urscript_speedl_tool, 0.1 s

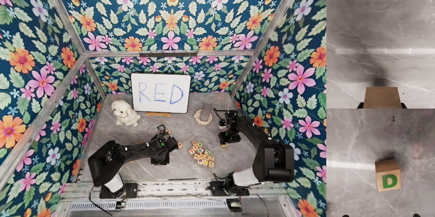R 395 791 350, 10 99 -1, 98 -10 15, 55. L -19 834 239, 1 100 -1, 100 -1 2, 29. Camera 875, 0 79 62, 100 0 0

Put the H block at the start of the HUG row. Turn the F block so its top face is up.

speedl(in_tool([-0.006, 0.034, 0.005, 0.10, -0.03, -0.09]), a=5) # right
rq_move(102) # right
speedl(in_tool([0.003, -0.009, 0.022, 0.02, 0.00, -0.05]), a=5) # left
rq_move(255) # left
